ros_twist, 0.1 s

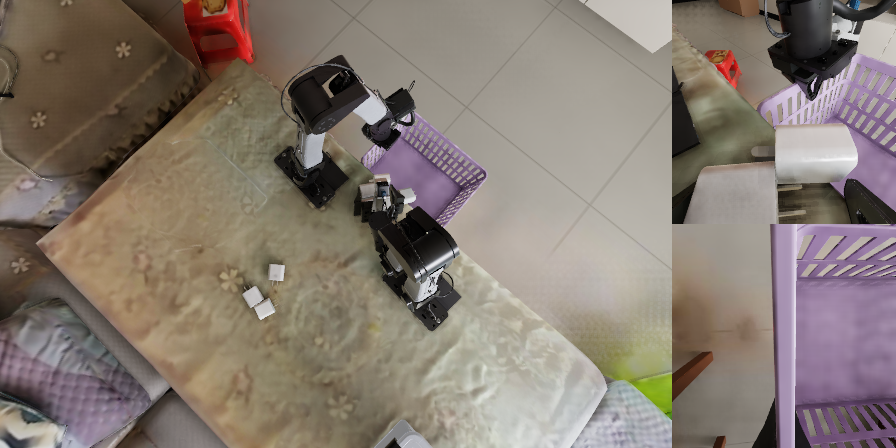R -270 -169 -52, -21 8 -97, -9 99 10, 3. L -125 -62 12, -55 -73 -41, -80 60 -1, 92. Camera 128 47 987, -10 -11 -99, -74 67 0

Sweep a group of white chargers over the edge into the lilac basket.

right_twist: {linear: {x: -0.004, y: -0.009, z: -0.004}, angular: {x: -0.06, y: 0.01, z: -0.01}}
right_gripper: {position: 0.000}
left_twist: {linear: {x: -0.064, y: -0.002, z: 0.000}, angular: {x: 0.00, y: 0.01, z: -0.04}}
left_gripper: {position: 0.092}
